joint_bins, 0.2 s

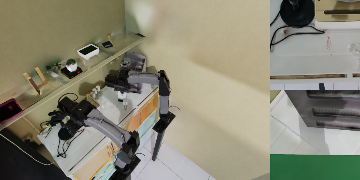R joints 31 97 95 -77 39 85, 341 -131 172, 43 -46 -78, -81 -58 -11, 62. L joints 12 77 98 -84 7 12, 276 262 253, 46 -2 -89, -2 -100 2, 92. Camera -212 374 946, 45 -52 -73, -76 -65 0

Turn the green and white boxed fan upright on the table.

128 132 127 128 127 132 61 128 128 128 128 128 128 255
